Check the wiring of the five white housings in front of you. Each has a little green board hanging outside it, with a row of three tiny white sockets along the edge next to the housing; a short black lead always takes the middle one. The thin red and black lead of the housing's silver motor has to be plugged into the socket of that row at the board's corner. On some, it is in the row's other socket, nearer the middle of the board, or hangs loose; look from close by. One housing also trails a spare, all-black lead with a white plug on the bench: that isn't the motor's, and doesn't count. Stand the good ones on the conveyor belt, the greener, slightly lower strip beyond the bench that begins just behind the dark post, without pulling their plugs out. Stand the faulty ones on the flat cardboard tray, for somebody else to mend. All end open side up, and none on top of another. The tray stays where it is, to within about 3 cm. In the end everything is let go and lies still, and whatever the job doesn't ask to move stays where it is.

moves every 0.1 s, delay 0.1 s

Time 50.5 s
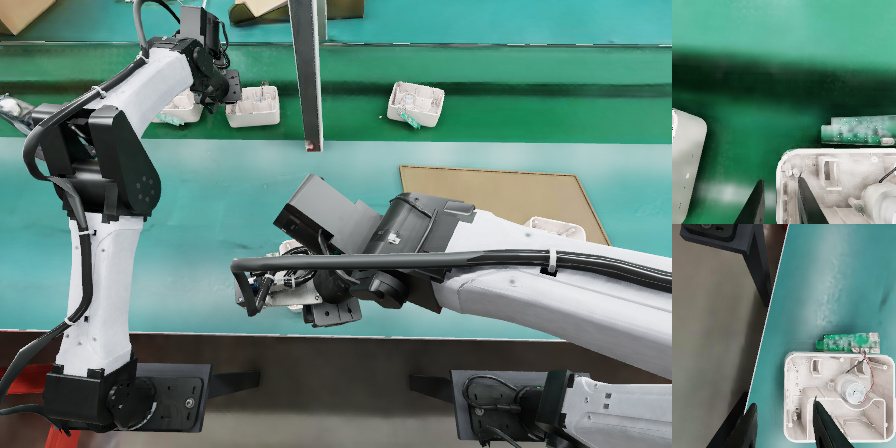C564 R488612273453588493480497598037 L434631402492582557599501512021

R505542493496502493500 L500438497507500499510
R507545494496501493500 L500434495506500499510
R509548495496501493500 L499439490504500500505
R510548494497501493500 L499444491505500500500
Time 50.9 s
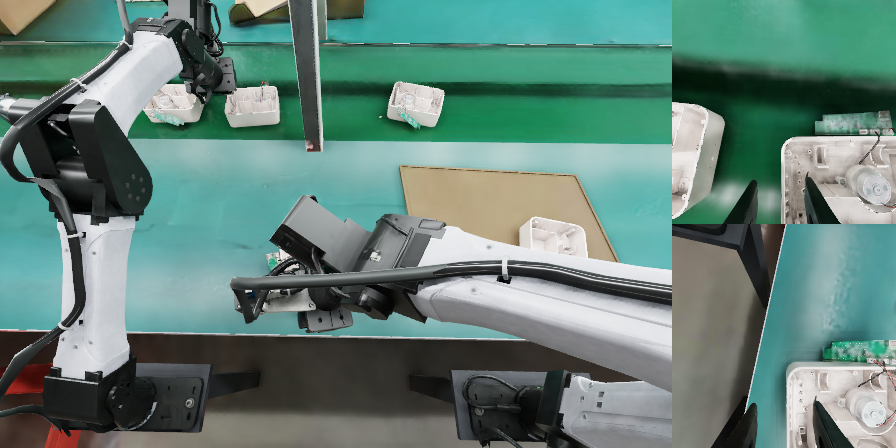C564 R486620273453588494481497598037 L434622399492582557599501512030

R511538494497501493500 L500451494506500500500
R507528497497500494487 L499455491504500500500
R502519501497500495487 L499465486
R499517503497500495493 L498472485500500500500
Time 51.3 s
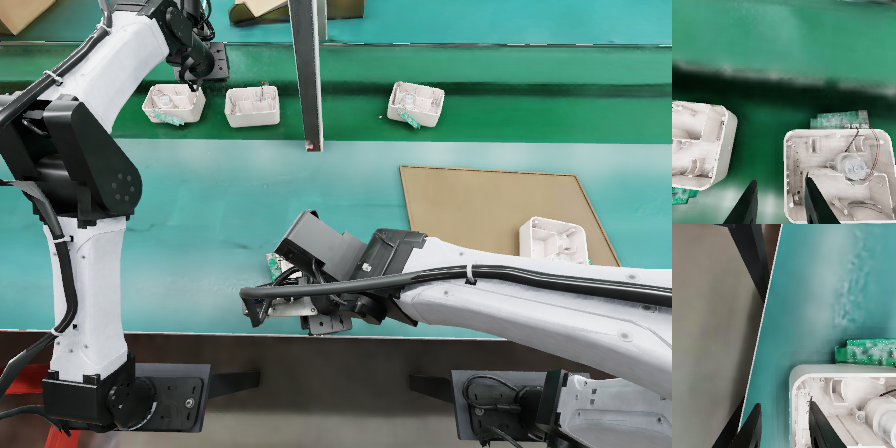C564 R486627272455589493482498598028 L433613397492581558599501512030

R498513504498500496500 L499474489
R498509503498500497500 L499475490
R501508502498500497500 L499476489
R503509501498500497500 L499475489502500500500
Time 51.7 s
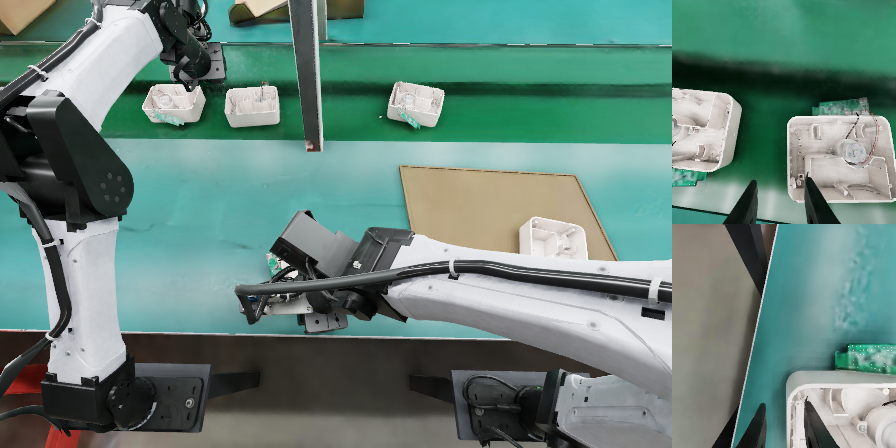C564 R485628273456589493482499598024 L433612393492583556599501512030

R504510501498500497500 L499474491
R504510501498500497500 L499475490
R503508501498500497500 L499477491
R502505500 L499476495503500500500
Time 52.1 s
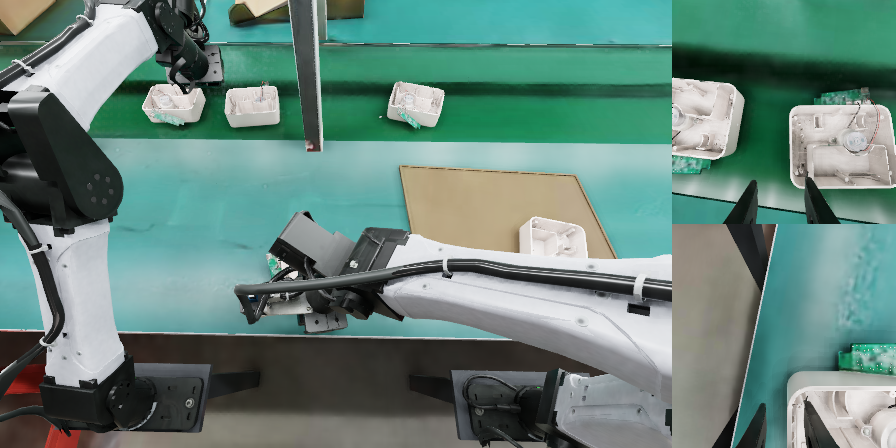C564 R485630273457590492482500598024 L433611390492583555599502512030

L500477498504500499500
L500477498504500499500
L500477498504500500500
L500477499504500500500
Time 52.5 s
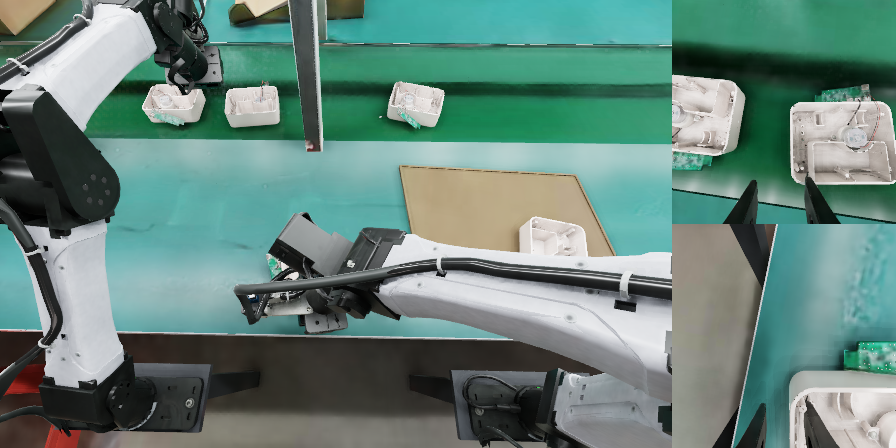C564 R486631273459591491481501598024 L433611390492583555599502512030

L500480499504500500500
L500488499
L500497499
L500503500
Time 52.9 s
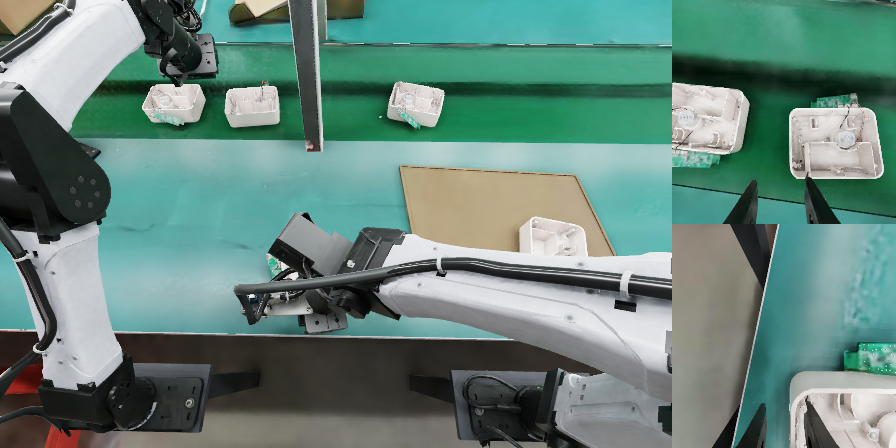C564 R486631273458590491481501598024 L433604389492581558599501512030

L500505500
L500504501
L500504501
L500504501
L500504500
L500504500
L500504500
L500504500
L500504500
L500504500
L500504500
L500504500
L500504500
L500504500
L500503500
L500503500
R499500500500500500476 L500503500
R500500500500500500476 L500503500
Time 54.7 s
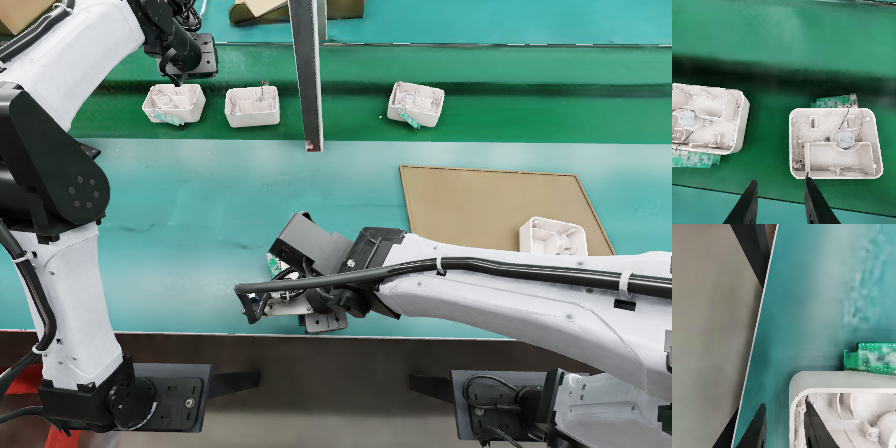C564 R486631273458590491481501598016 L433604389492581558599501512030

R500500500500500500493 L500503500
R501502499 L500503500
R501502499 L500503500
R501502499 L500503500
R504488500500500500497 L500502500
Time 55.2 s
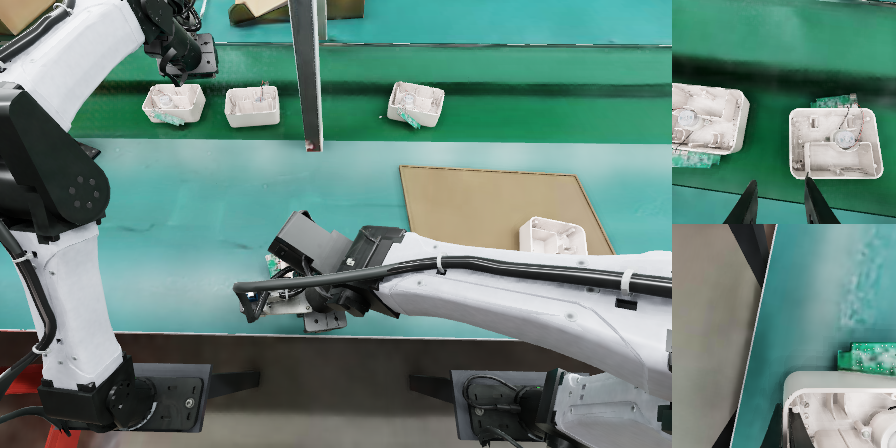C564 R485630273458590491481501598003 L433604389492581558599501512030

R507475501501501501497
R516466503501502501497
R521458506501503502497
R526462510503503505497
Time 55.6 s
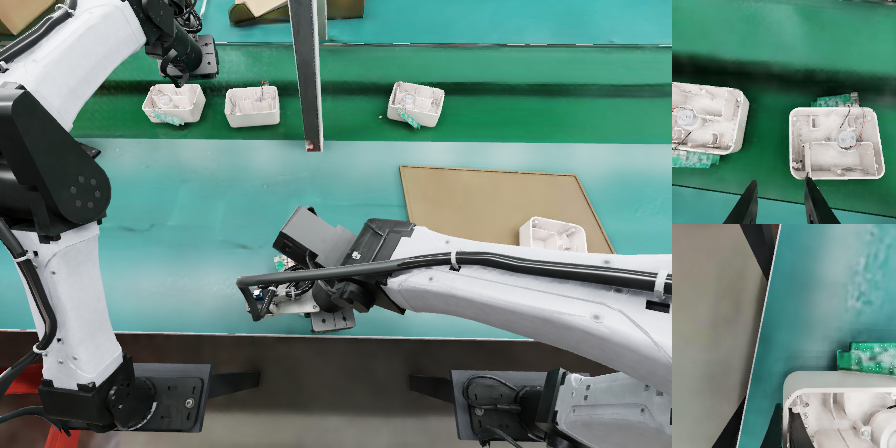C564 R491627273463592489483505598003 L433605389492581558599501512030

R530470511504503506497
R538482508503502505497
R533493501
R534497500501500501497
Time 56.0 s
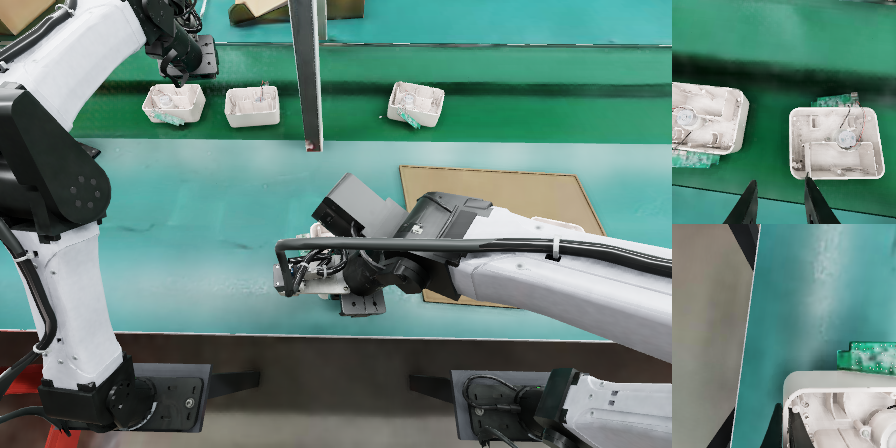C564 R500619278458591494488502599003 L433605389492581558599501512030

R537497500501500501497
R545497502501501501497
R532496501
R531498500502499502497
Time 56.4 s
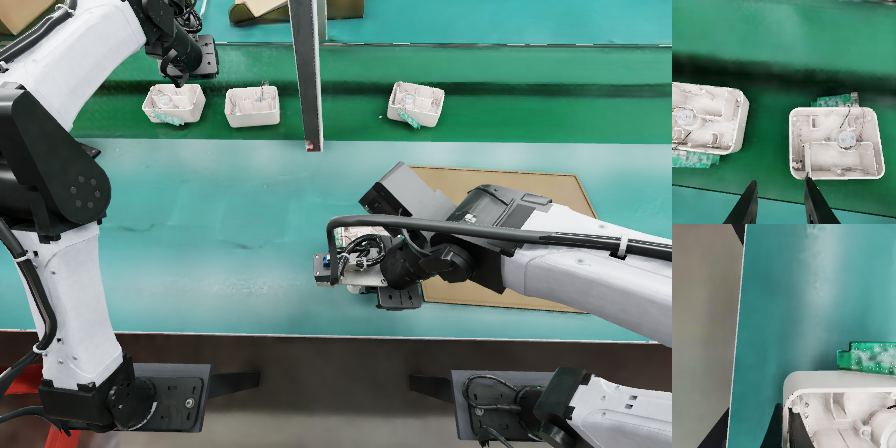C564 R512618280459591495493502600003 L433605389492581558599501512030

R536500499501499502497
R544501501501501501497
R532500500
R530501499502498502497
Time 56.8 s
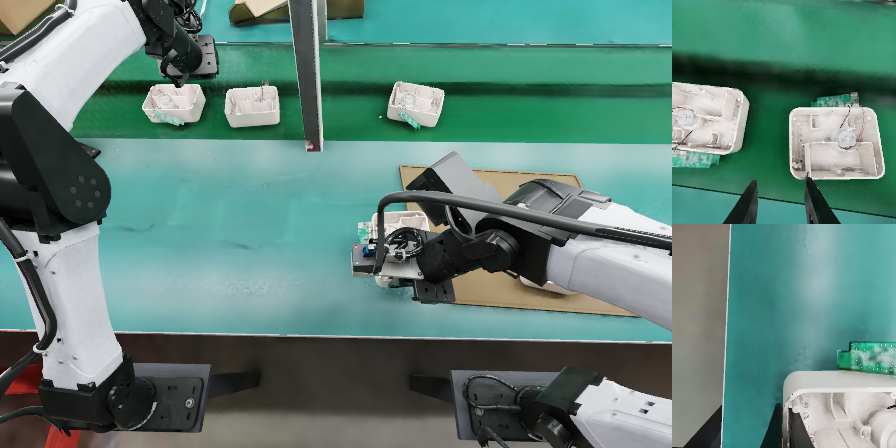C564 R524619282459591497497502600003 L433605389492581558599501512030

R534504498501498502497
R541505499501500501497
R529504498
R529504498502497502497
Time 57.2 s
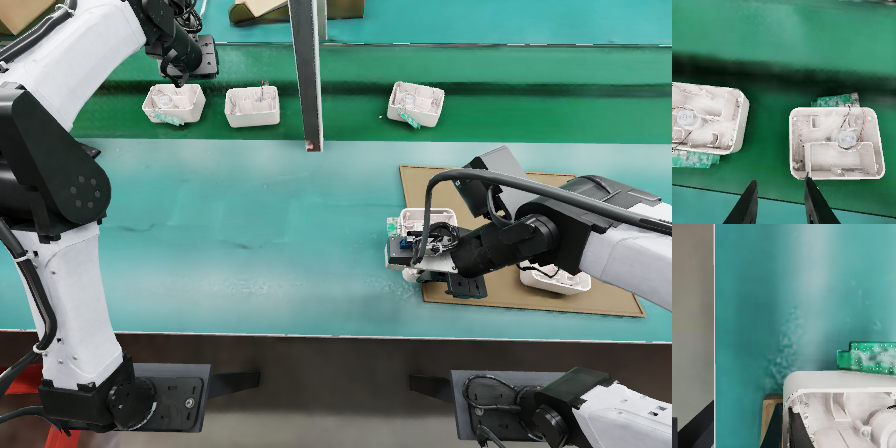C564 R536620285459591498501503600003 L433605390492581558599501512030

R530504498501498502497
R532505498
R526504498502497502497
R516504495502496502497
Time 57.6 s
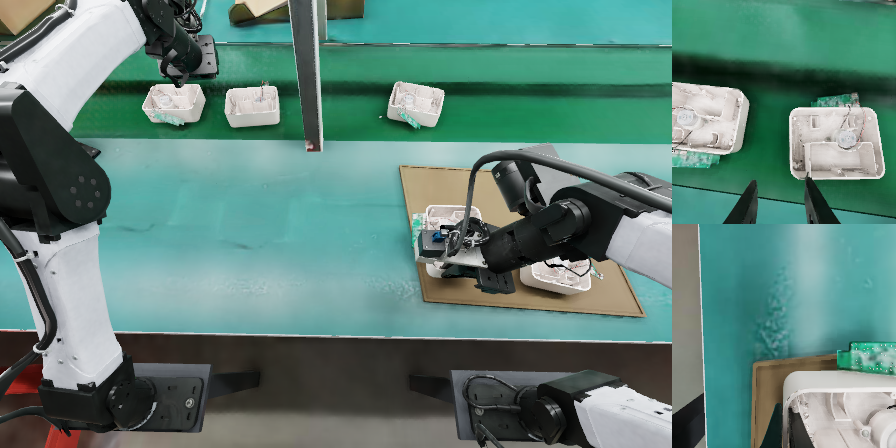C564 R547621287458591499504502600003 L433605390492581558599501512030

R511507493501496502497
R508510492500497502497
R509511492
R505509493
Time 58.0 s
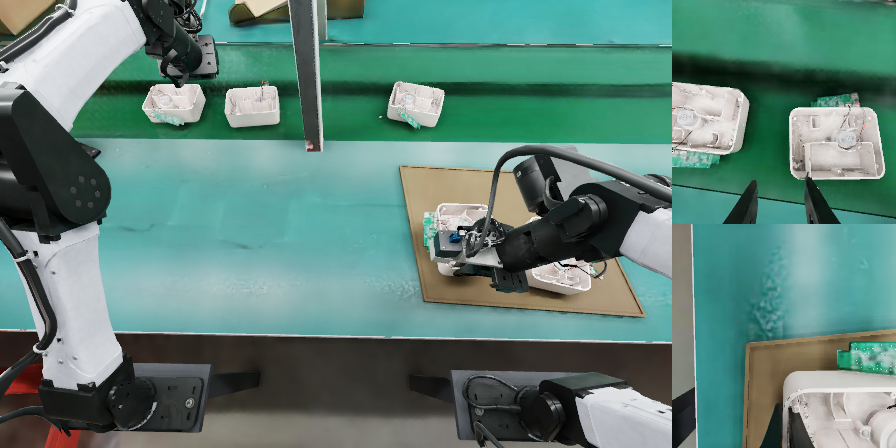C564 R551622288458591501503501600003 L433605390492581558599501512030

R501510494
R498511494
R498512492
R499512492
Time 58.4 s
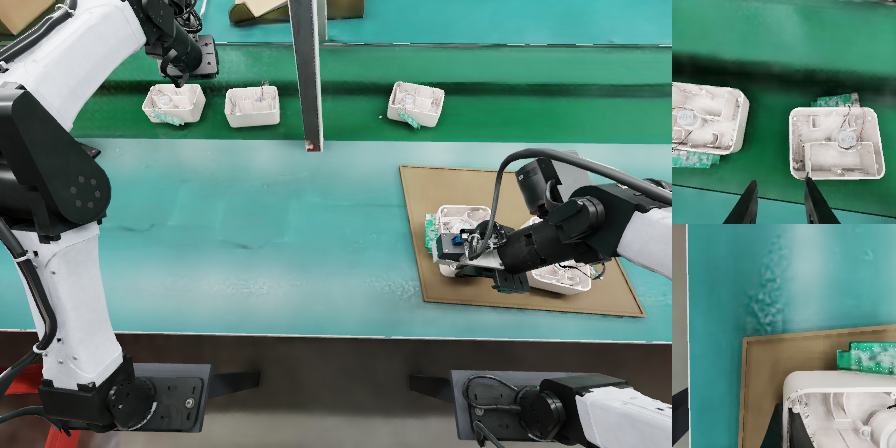C564 R553624288457590501502500600003 L433605390492581558599501512030

R499512493
R499510493
R499507492
R498505493
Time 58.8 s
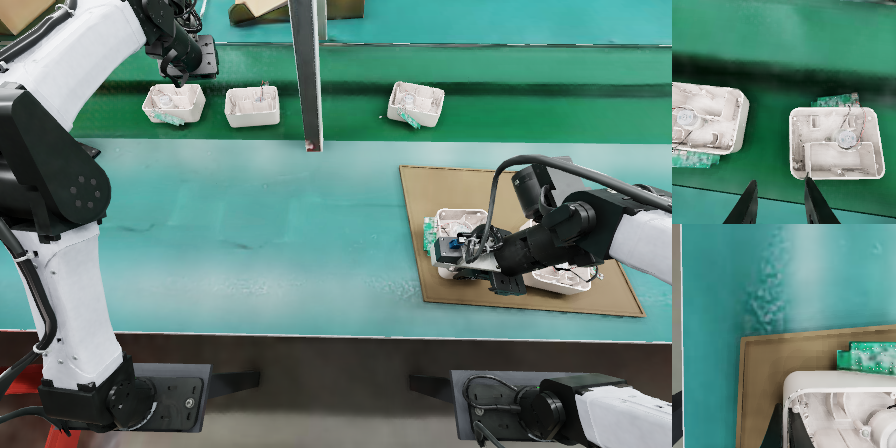C564 R553627288457590500502501600003 L433605389492581558599501512030

R498504493
R498504493
R498504493
R498502495
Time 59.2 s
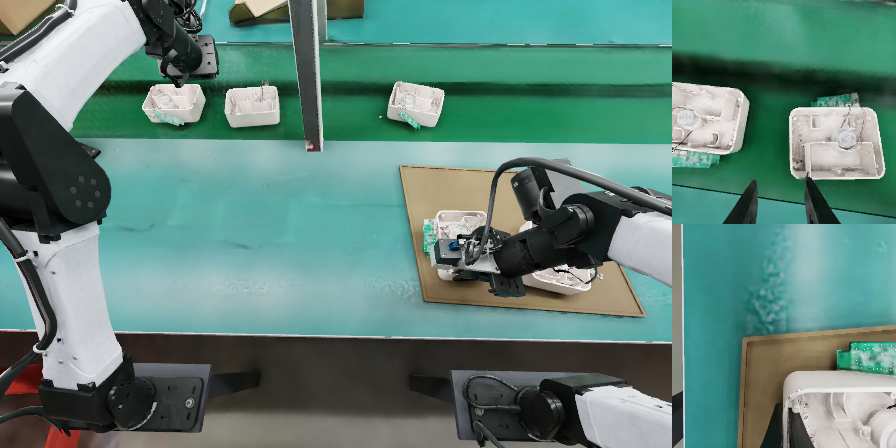C564 R553627287457590500502501600003 L433605389492581558599501512030

R499501497
R499501497
R499500497
R499500497
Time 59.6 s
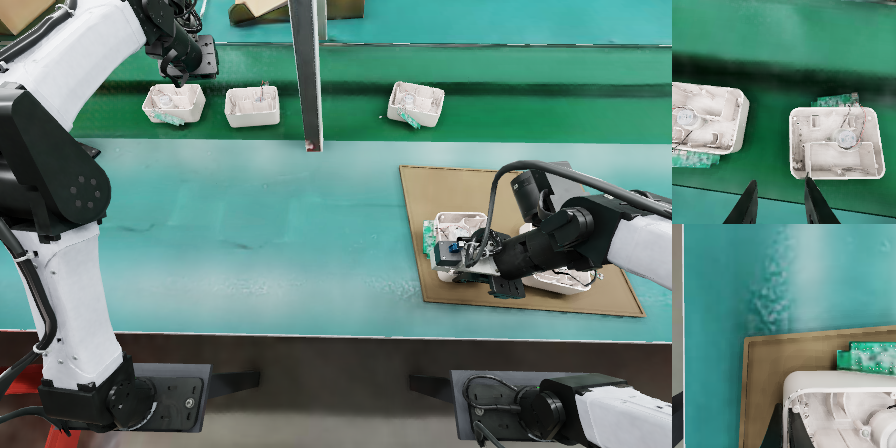C564 R553628287457590500502501600003 L433605389492581558599501512030

R499500497
R499500498
R499500498
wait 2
R499500499500500500518
R500500500500500500519
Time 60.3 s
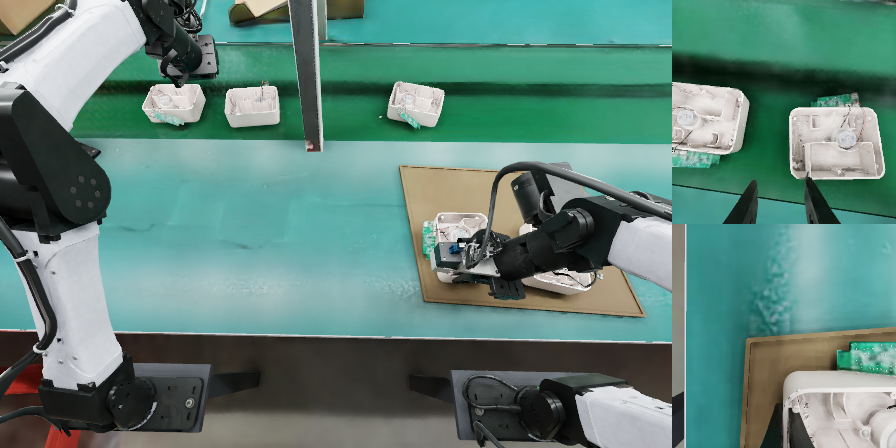C564 R552628286456590500501501600005 L433605390492581558599501512030

R501500501500501499513
R502500503
R502500503
R503500502
R503487503507501498500
R503474503513501499500
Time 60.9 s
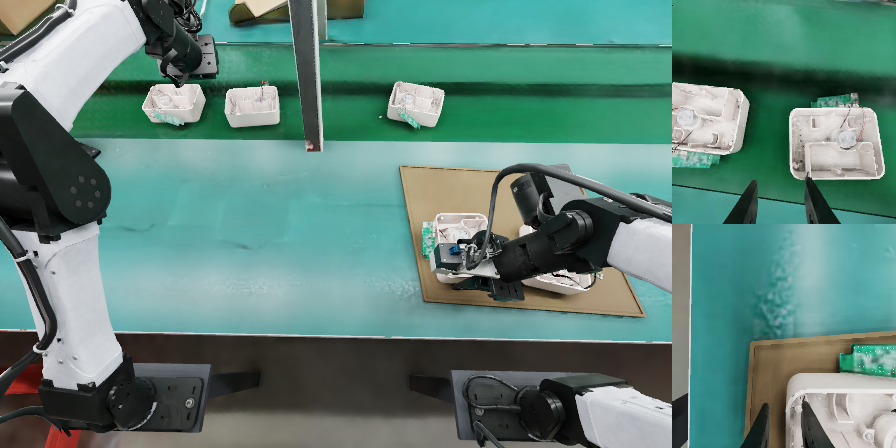C564 R552628286455589500501501600021 L433605390492581558599501512030

R502464504518501500500
R501464502517500500500
R501466501510500500529
R501466502505500499529
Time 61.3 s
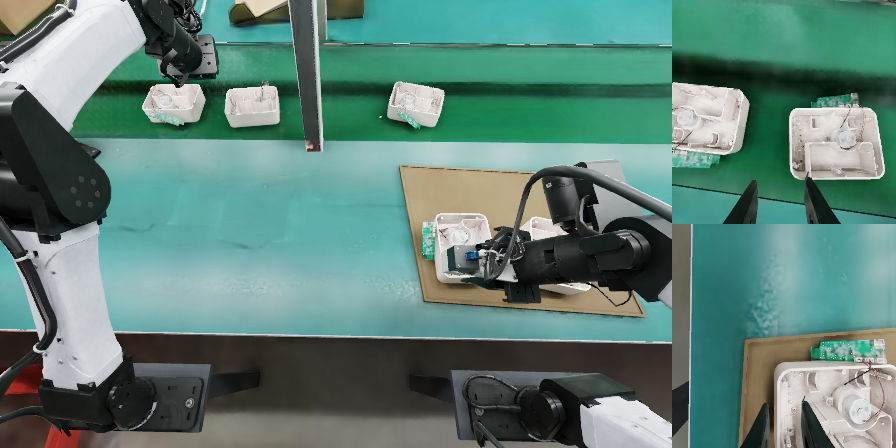C564 R552617286455588516502483599028 L433605390492581558599501512030

R500467507499500499514
R500469509494500498500
R499478508488500498500
R500484508485500498500
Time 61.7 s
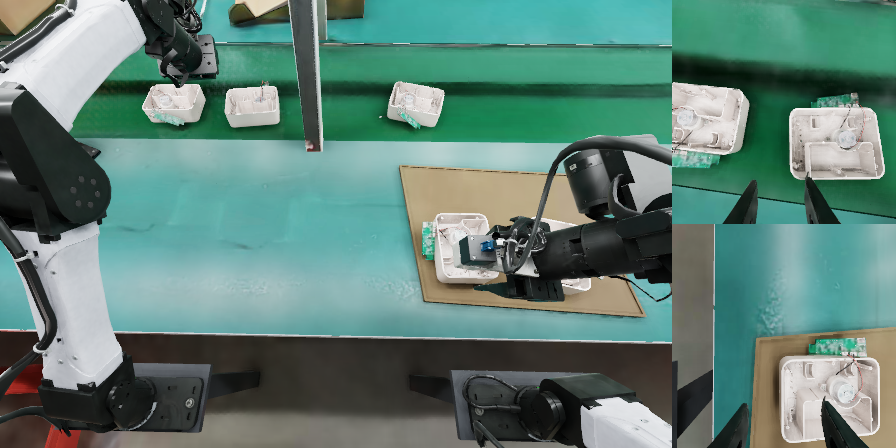C564 R553607285455589511502489599049 L433605390492581558599501512030

R500491507490500499500
R499493508
R499495506
R499496505
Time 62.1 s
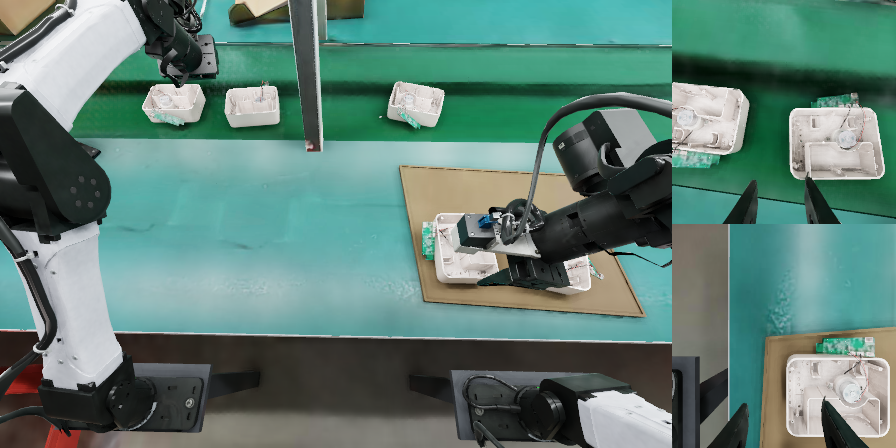C564 R552605285456590500502501600049 L433605390492581558599501512030

R500496505
R500496505
R500497504
R499498503
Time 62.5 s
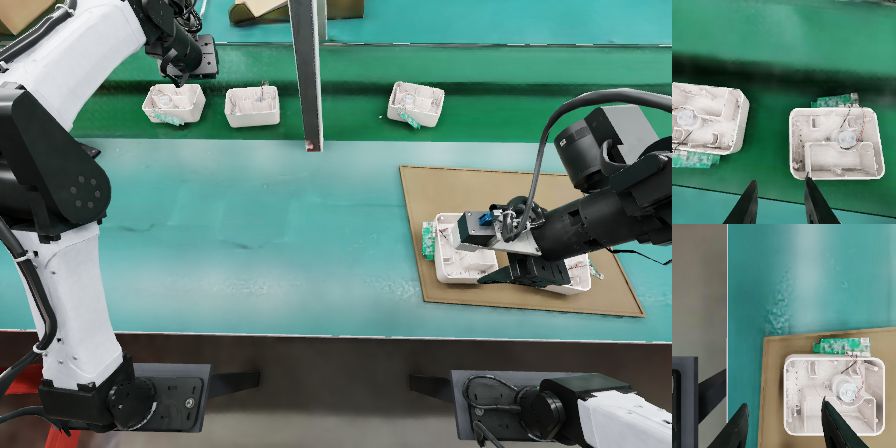C564 R552604286456590500502500600049 L433605390492581558599501512030

hold
hold
hold
hold
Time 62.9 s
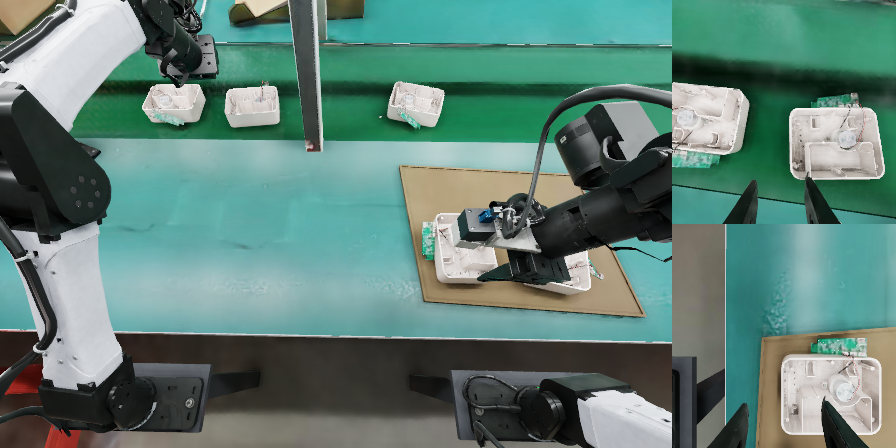C564 R552604287456590500502500600049 L433605390492581558599501512030

hold
hold
hold
hold
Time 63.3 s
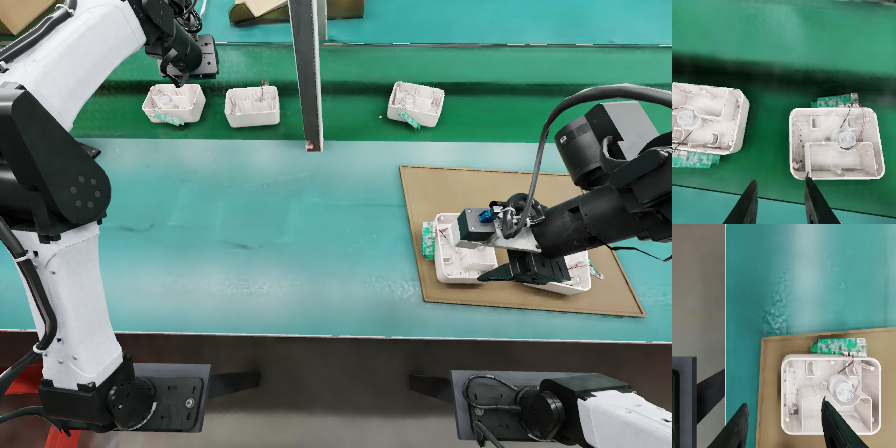C564 R552604287456590500502500600049 L433605390492581558599501512030

hold
hold
hold
hold
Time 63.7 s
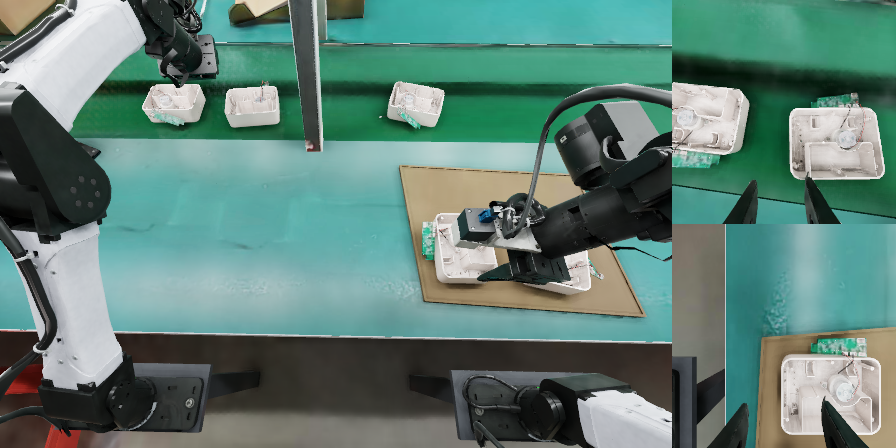C564 R552604287456590500502500600049 L433605390492581558599501512030

hold
hold
hold
hold
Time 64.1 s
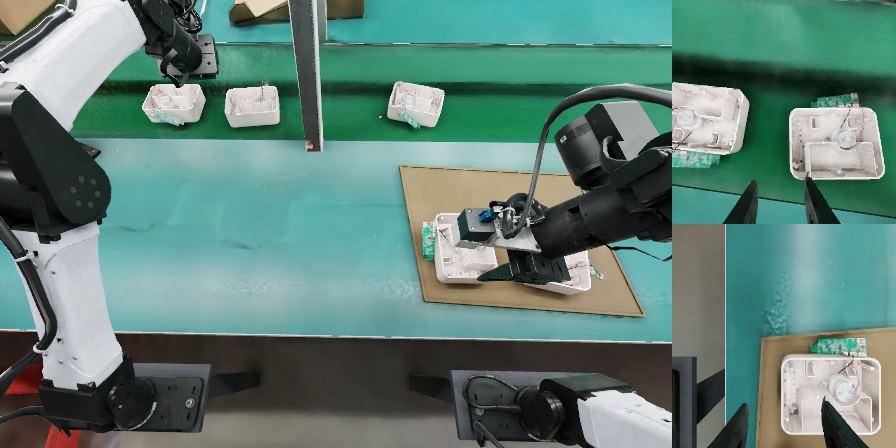C564 R552604287456590500502500600049 L433605390492581558599501512030

done
